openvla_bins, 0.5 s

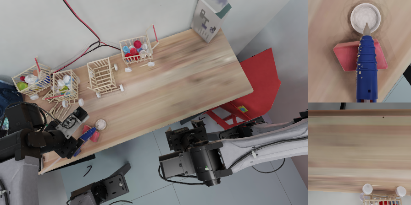R 95 85 608, -10 -33 94, -95 30 0, 75. L -275 115 608, 10 7 99, 78 61 -12, 69. Camera 760, 0 -21 -98

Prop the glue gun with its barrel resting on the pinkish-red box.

128 128 128 128 128 128 212 128 127 128 129 128 128 193
